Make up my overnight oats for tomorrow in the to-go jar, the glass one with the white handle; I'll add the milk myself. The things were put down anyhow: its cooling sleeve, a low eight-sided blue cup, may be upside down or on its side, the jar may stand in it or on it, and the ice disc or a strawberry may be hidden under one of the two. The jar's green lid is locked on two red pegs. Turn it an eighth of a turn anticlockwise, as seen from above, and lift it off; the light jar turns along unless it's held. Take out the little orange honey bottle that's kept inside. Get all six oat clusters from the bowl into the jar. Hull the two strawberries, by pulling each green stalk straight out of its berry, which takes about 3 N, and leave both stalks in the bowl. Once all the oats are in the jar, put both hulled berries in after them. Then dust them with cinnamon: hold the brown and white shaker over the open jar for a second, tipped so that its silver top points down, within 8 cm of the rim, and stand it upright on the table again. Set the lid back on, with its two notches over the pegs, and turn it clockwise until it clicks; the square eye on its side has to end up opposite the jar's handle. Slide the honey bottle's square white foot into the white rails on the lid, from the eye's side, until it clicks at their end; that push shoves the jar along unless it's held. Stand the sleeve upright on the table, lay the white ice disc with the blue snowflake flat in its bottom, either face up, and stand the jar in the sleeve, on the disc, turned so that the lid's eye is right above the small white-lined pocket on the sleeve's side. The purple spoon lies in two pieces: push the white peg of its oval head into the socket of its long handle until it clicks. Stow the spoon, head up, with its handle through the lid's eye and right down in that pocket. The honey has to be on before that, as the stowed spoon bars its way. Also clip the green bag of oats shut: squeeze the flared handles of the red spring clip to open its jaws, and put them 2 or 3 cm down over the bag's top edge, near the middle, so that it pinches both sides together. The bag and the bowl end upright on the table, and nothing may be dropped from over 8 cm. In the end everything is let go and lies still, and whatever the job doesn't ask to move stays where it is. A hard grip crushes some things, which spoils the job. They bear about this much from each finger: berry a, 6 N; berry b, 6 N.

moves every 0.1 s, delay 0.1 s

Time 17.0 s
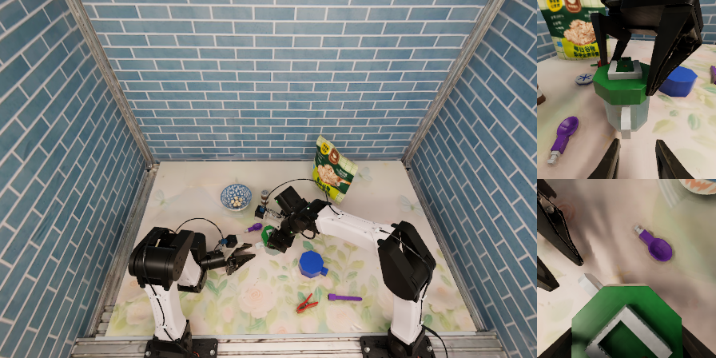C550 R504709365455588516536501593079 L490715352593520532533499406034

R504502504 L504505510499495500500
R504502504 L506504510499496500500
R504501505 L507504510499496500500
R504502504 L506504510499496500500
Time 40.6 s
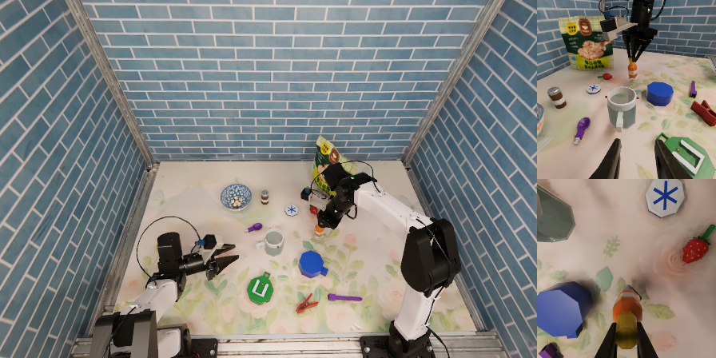C550 R546704374475596509551505586017 L478695341591520536537498407032

R493480503507495505500
R495494501506496504500
R496507500505496503500
R497518498504497502500
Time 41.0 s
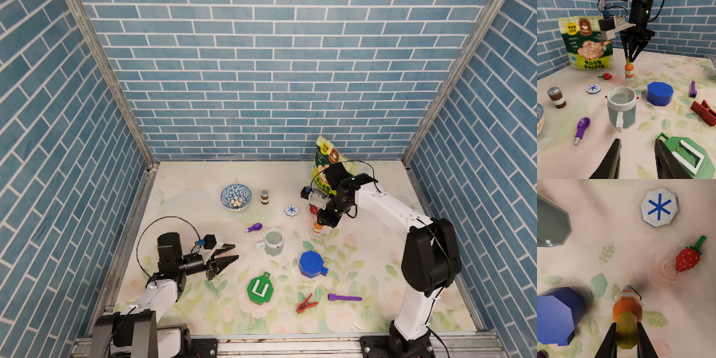C550 R545705376473596512549503587017 L478695341591520536537498407032

R497520500504497502500
R496510503505497503500
R495500505505497503500
R496498502503498502500
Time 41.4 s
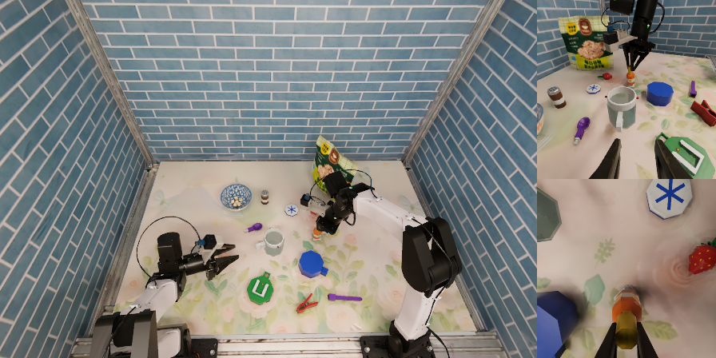C550 R545712375472595513549502587017 L478695341591520536537498407032

R498498500
R499498498
R499498497
R499498497
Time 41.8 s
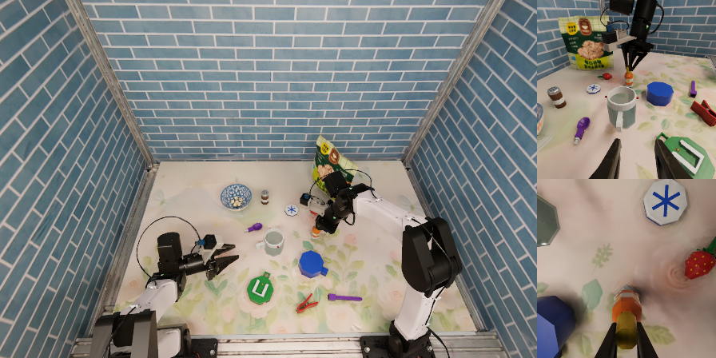C550 R544712376471594515548501588017 L478695341591520536537498407032

R499498497
R499498497
R500498497
R500498497
R499498497
R500498496
R500498497
R500498496
R500498496500498500517
R500498497500498500517
R500497497500498500512
